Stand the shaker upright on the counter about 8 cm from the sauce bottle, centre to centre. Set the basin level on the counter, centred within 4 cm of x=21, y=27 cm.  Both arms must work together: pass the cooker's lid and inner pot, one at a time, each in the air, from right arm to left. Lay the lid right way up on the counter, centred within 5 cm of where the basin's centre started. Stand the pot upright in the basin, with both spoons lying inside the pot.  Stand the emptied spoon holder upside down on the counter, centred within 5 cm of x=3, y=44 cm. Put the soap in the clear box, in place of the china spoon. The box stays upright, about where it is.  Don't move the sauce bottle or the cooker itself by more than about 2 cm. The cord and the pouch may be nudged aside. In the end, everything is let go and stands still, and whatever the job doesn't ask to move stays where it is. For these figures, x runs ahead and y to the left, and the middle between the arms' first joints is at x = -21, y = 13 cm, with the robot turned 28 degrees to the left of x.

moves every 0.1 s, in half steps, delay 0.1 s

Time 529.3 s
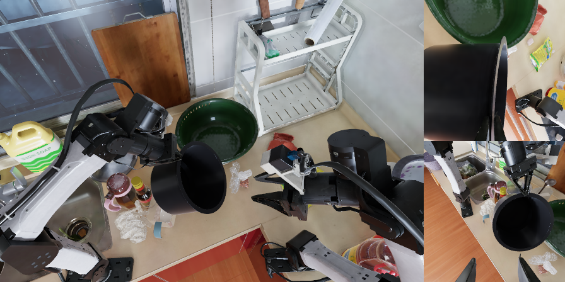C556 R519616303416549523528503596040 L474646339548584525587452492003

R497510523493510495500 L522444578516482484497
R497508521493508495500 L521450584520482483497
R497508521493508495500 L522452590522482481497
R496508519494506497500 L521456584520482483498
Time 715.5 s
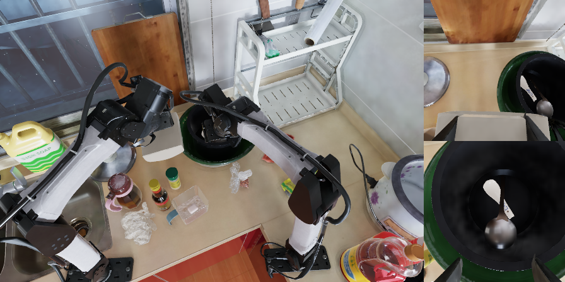C556 R502666373489588547597498526068 L455640369496571570596483522060

R521466447535468475500
R522464449535466475505
R518464451537466473505
R516466452537466473500
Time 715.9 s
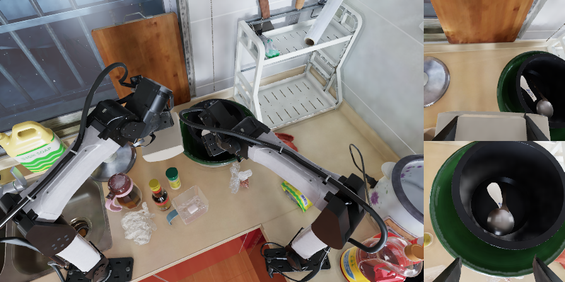C556 R502661364486577562589482542073 L455640369496571570596483522060

R514470452537468473500
R514472456537468473500
R513474458537468471500
R511474460537468471500
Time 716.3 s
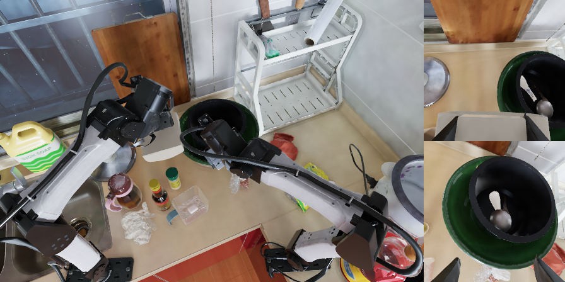C556 R502656356480565573578465552073 L455640369496571570596483522060

R509478461536468469500
R507480463536470469500
R503480463536470469500
R502482466536470469500
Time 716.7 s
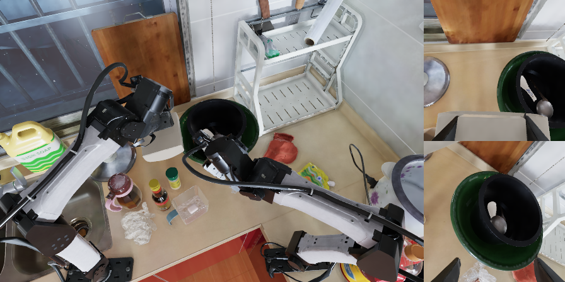C556 R500652349473553581563447556073 L455640369496571570596483522060

R500484468536470469500
R498488470536470467500
R496490470536468467500
R492492471536468467500
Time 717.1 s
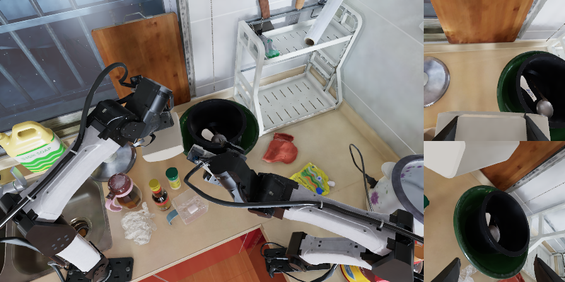C556 R498649345465541584550432554073 L455640369496571570596483522060

R490492471536468465500
R484494472536468465500
R482496474536468465500
R479500475536468465500
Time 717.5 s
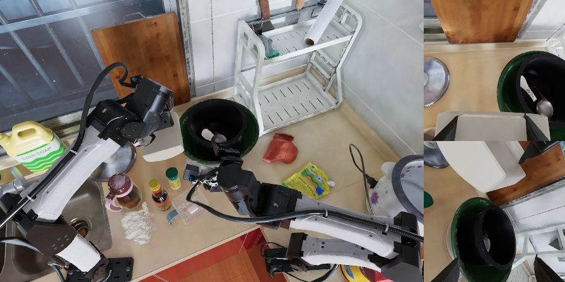C556 R494646340454529584530416545073 L455640369496571570596483522060

R477500475536466465500
R471502476534464465500
R466502474534462465500
R460504473534460465500
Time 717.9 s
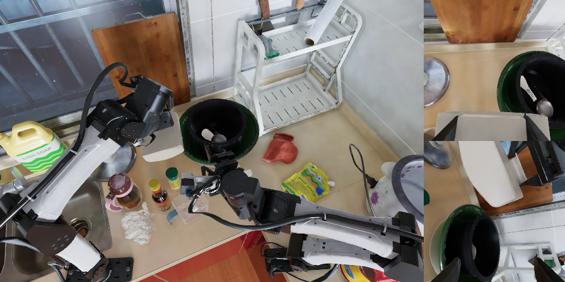C556 R490644338446520582513406532073 L455640369496571570596483522060

R456506471534458465500
R454510474532460468500
R457514477530462470500
R463520481525468473500
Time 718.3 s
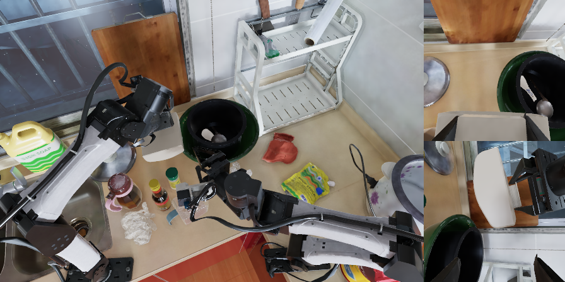C556 R484642335435514575498401517073 L455640369496571570596483522060

R474520485517476478500
R478516489514480482500
R481514490514482484500
R479512493514480484500
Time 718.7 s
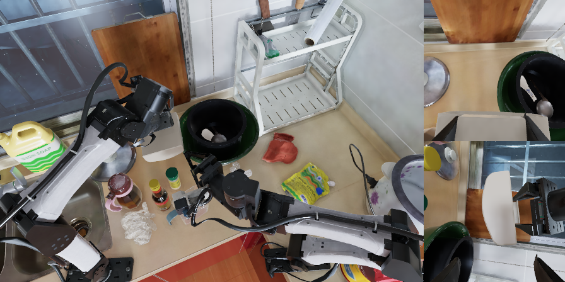C556 R481643333430514570489401509073 L455640369496571570596483522060

R479512493514480484500
R481512494514482486500
R487508496509486491500
R494508497505490493500
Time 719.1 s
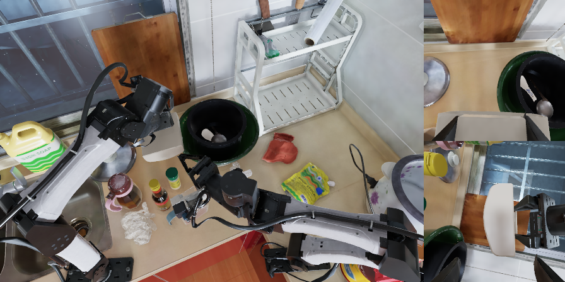C556 R478644333426514565483402501073 L455640369496571570596483522060

R498508498503494496500
R498508500501494496500
R498510500
R498508500
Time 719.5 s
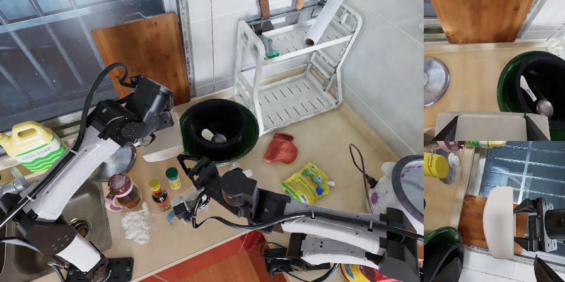C556 R477644332424514564481402499073 L455640369496571570596483522060

R500508500
R500508500
R500508502
R500508502
R500508502
R500508500
R500508500
R500508500
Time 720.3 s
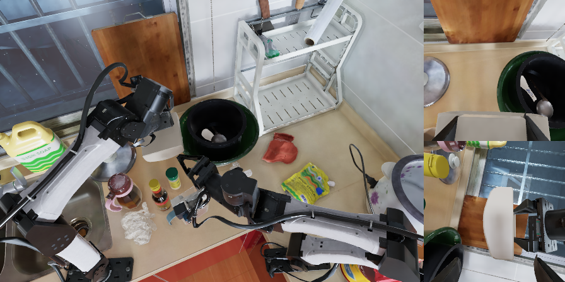C556 R477644332424514563481402499073 L455640369496571570596483522060

R500508500
R500508500
R489508511
R481508521
R464506535
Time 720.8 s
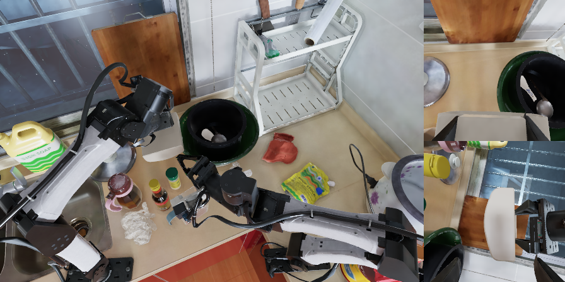C556 R476646334424516564479402500073 L455640369496571570596483522060

R451492543
R447482543503496504500
R453482538503496504500
R469482524503496504500
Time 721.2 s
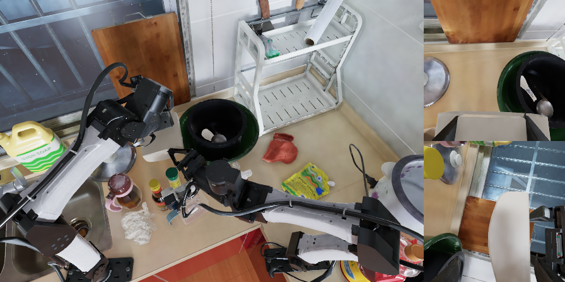C556 R469648341425517564478402500073 L455640369496571570596483522060

R474480520503496506500
R476480517503496506500
R482482514
R482484514
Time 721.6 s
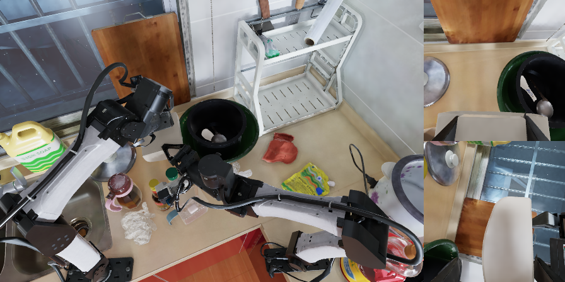C556 R465648344425517564478402500073 L455640369496571570596483522060

R482482514
R480482517
R485484512
R485482512
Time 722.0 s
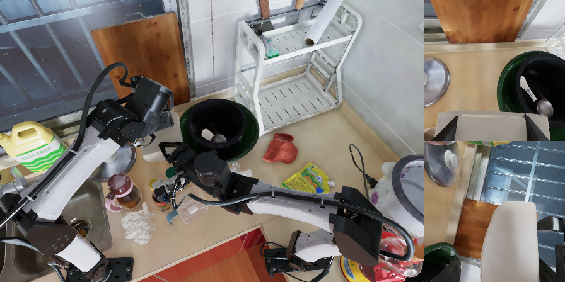C556 R463649345425517563478402500073 L455640369496571570596483522060

R485480512
R484482514
R484484514
R487484510
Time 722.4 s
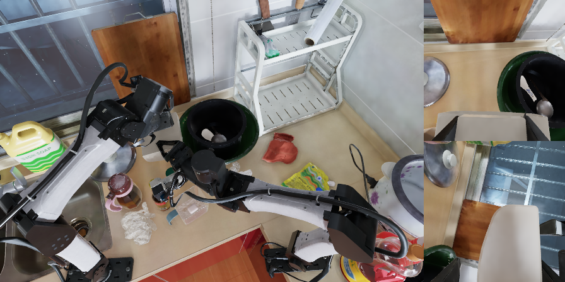C556 R461649346424517563479402500073 L455640369496571570596483522060

R493482507
R495480505
R495480505
R495480505
R495480505
R495480505
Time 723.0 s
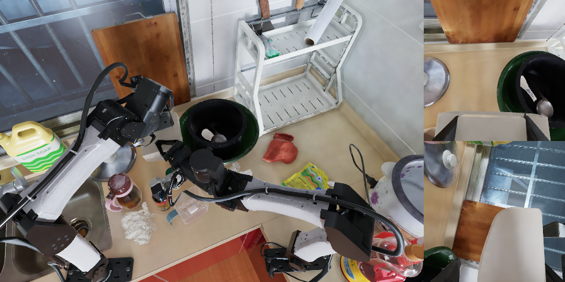C556 R461648347424516563479402500073 L455640369496571570596483522060

R497486504
R498494502
hold
hold
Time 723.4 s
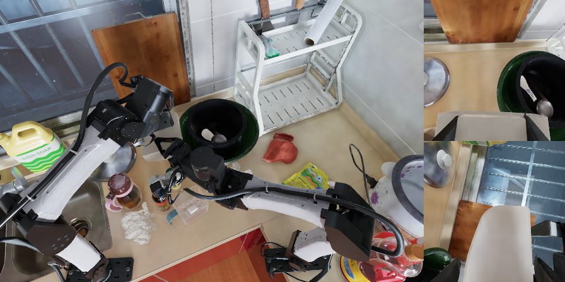C556 R460647348424515563480402499073 L455640369496571570596483522060

R498500500500500500495
R500500500500500500495
R500498500500500500490
R500498500500500500490
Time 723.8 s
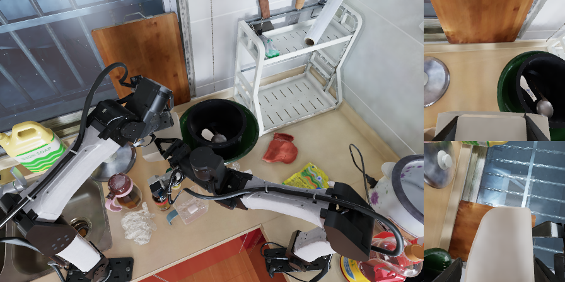C556 R460647348424515563480402499067 L455640369496571570596483522060

R500498500500500500490
R500498500500500500490
R500500500500500500490
R500500500500500500490
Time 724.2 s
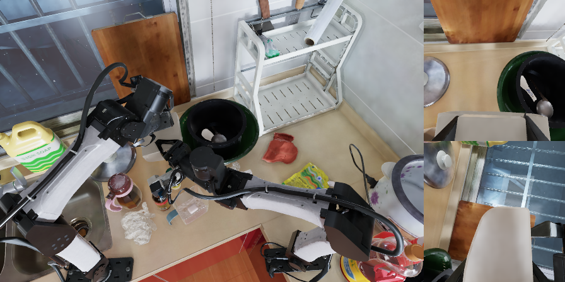C556 R460646348423515563480402499050 L455640369496571570596483522060

R500500500500500500490
R500500500500500500495
R500500500500500500495
R500500500500500500495
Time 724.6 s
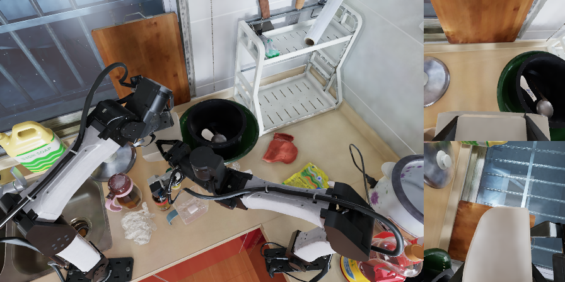C556 R460646348423515563480402499050 L455640369496571570596483522060

R500500500500500500505
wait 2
L500500500500500500518
L500500500500500500518
L500500500500500500513
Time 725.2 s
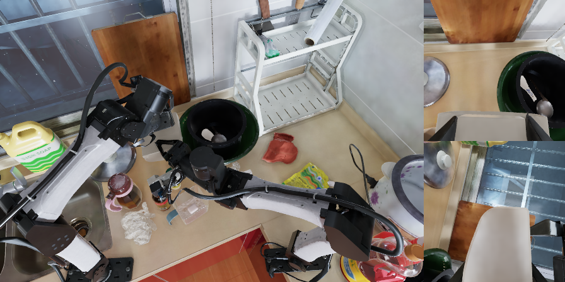C556 R460647348423515563480402499050 L455640369496571570596483522076

hold
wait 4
L500488488
L501476476
L504456457506504501500
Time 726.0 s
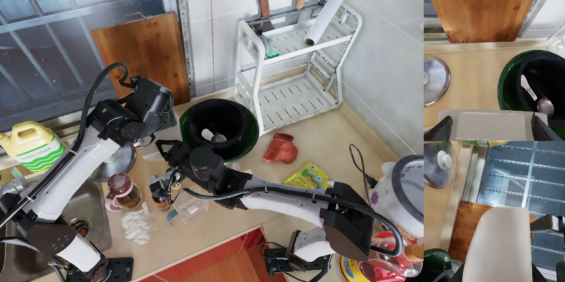C556 R460647348423515563480402499050 L456639367496572569596485521077

L505442447510508501500
L498446454510506499500
L493432450518510498500
L494426442522516499500
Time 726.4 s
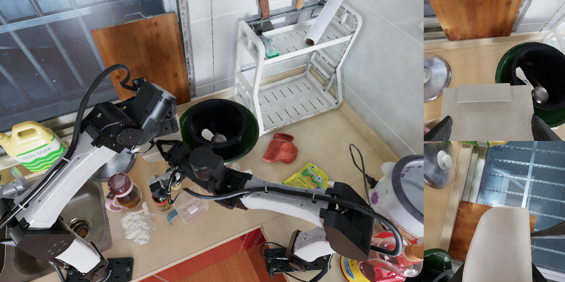C556 R460647348423515563480402499050 L458633360500571571598485515077

L495430432520522501500
L476444428519526508500
L462462428518530514500
L462478440516528514500
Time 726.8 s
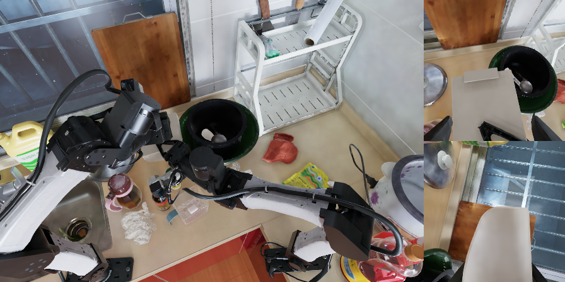C556 R460647348423515563480402499050 L457623348511563577598482500077

L448496456510524515500
L435518466502520518500
L427534469498520518500
L445528481498516512500
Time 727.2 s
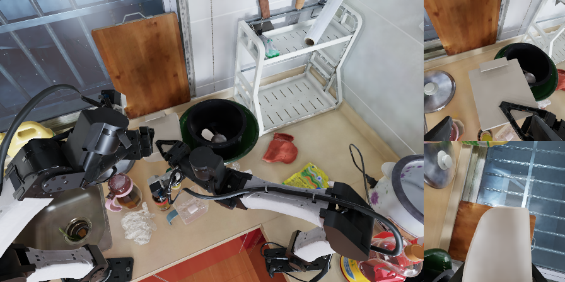C556 R460647348423515563480402499050 L447622341515560579599487490077

L445530483495516511500
L442538485493516511500
L431546485491516511500
L454534484493516509500
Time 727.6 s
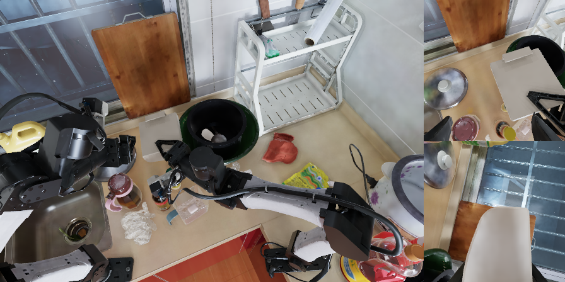C556 R460647348423515563480402499050 L437625340515562577599491489077

R498500502496504503500 L457534483493520509500
R496502503490506503500 L450542484491520509500
R493502505487508506500 L437548482491520509500
R492504503487506506500 L461536481493522507500
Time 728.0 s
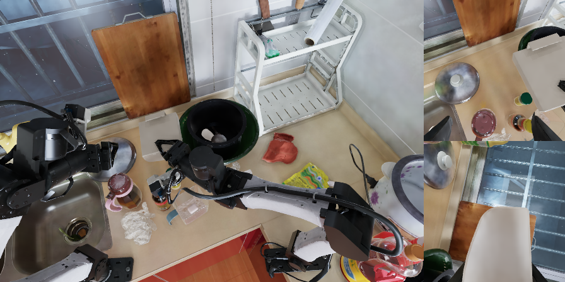C556 R460646348424515563481402501050 L423630338512565575599494489077

R489510506481510507500 L467536480493526507500
R485522508474514505500 L457542481491524507500
R481522511471518508500 L445550479491524509500
R483524506475514507500 L469536482495526507500
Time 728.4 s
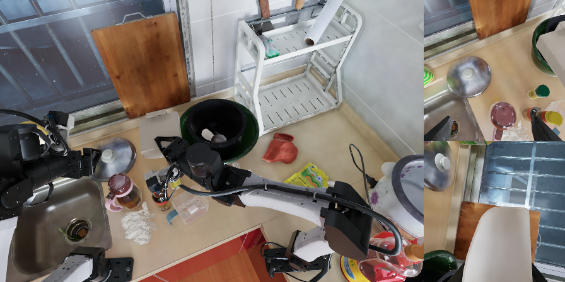C556 R459645349426519565484402511050 L411635336511569572599497488077

R479524507469518512500 L474534483497530504500
R475526507461520513500 L466534484497528504500
R471528510456524516500 L466534486497526504500
R471530510452526518500 L481526492501526504500
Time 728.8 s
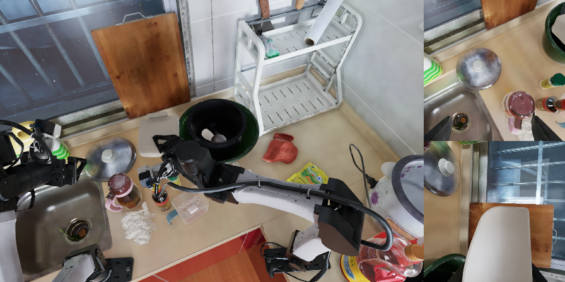C556 R456647351430525566489404525050 L403639332511571570599500484077

R471530512452530520500 L498520498500524500500
R469530512451530523500 L508516501500518498500
R472532514453530522500 L512512500501514496500
R472532514453530522500 L510510499501510496500
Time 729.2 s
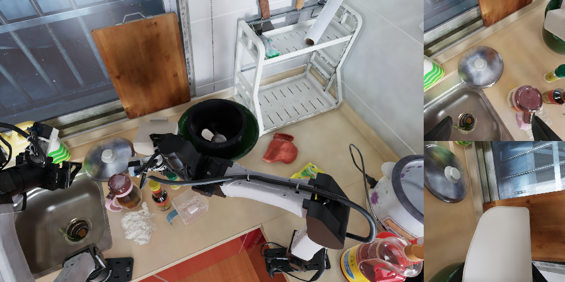C556 R453649353436536568500412547050 L401640332515572568597502477077

R472536514452532520500 L508512499499506496500
R472536514452532520500 L506512499499506496500
R472540516453532522500 L506514499497504494500
R474540516454534522500 L506514499497504494500
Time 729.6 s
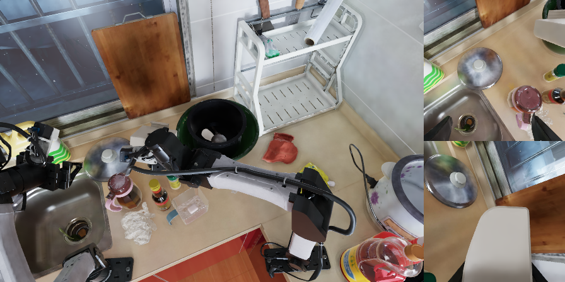C556 R449653355442548566517428567050 L401640332515571569597503475077

R474544518454534520500 L506512499499504494500
R474546518452532520500 L506512499499504494500
R475548521452532520500 L506512497499504494500
R475550523452532520500 L506512497497504494500
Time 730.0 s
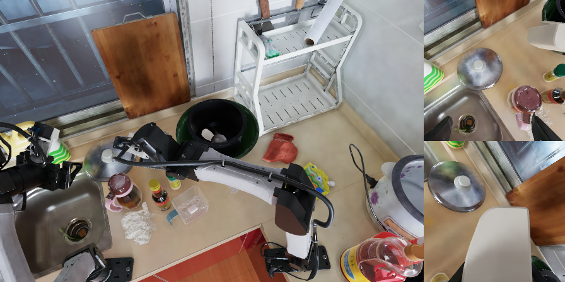C556 R446656357447557563531443577050 L401640332516571569597503475077

R475552523452532520500 L506514499497504494500
R475556521452532520500 L506512499497504494500
R475562521452532518500 L506512499
R475566521450532519500 L506512499
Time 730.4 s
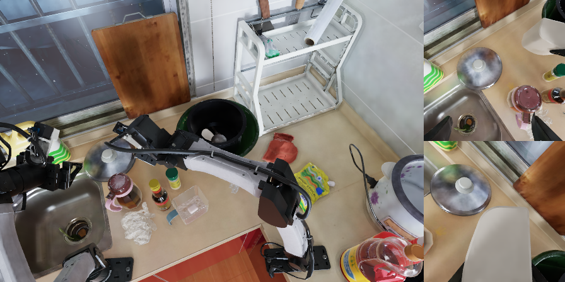C556 R442661362452567557549467581050 L401640332516571568597502475077

R475584521450530517500 L506510499
R477600521449530515500 L506510499
R482614516457522510500 L506510499
R485616510464516505500 L506510497
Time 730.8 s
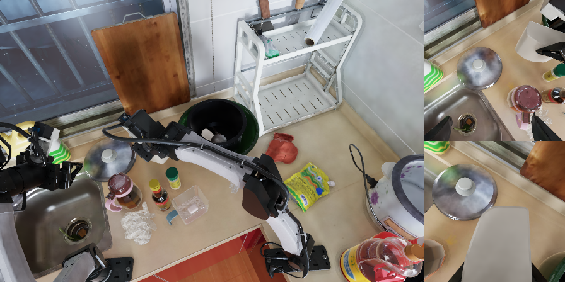C556 R440672366454575548562489578050 L401640332516571568597502475077

R488602504474510501500 L506510497
R494598499480506499500 L504510499
R499598496483504494500 L504510499
R505598495485502492500 L504510499
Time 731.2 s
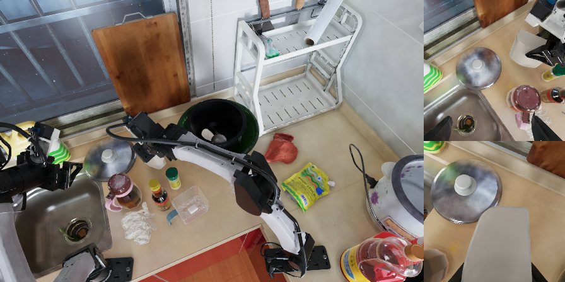C556 R437678368451575544565497576050 L401640332517571568597502474077

R507594495487502492500 L504510499
R507588495489502491500 L504510499
R509582493489502489500 L504510499
R509574493491502489500 L504510499
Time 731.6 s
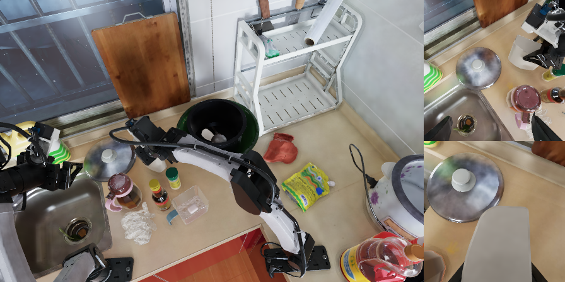C556 R437684368451576543565499576050 L401640332517571568597502474077

R509574493491502491500 L502508500
R509574495491502491500 L502504500
R509576493491502489500
R509574493491502491500
